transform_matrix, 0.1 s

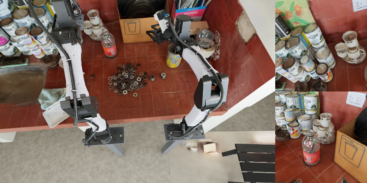R 464 -52 344, 65 74 -20, 76 -65 4, 43. L 443 319 465, 90 29 -31, 16 -91 -38, 3. Camera -198 44 902, 47 -1 -88, -5 -100 -2
right matrix: 0.102 0.756 0.647 0.464 0.171 -0.654 0.737 -0.052 0.980 0.036 -0.196 0.344; gripper: 0.043
left matrix: 0.395 0.159 0.905 0.443 -0.293 -0.912 0.288 0.319 0.870 -0.379 -0.314 0.465; gripper: 0.003

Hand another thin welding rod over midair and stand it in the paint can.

right matrix: 0.026 0.813 0.581 0.446 0.162 -0.577 0.801 -0.023 0.986 0.074 -0.147 0.360; gripper: 0.044
left matrix: 0.362 0.064 0.930 0.436 -0.267 -0.949 0.169 0.308 0.893 -0.309 -0.326 0.474; gripper: 0.000
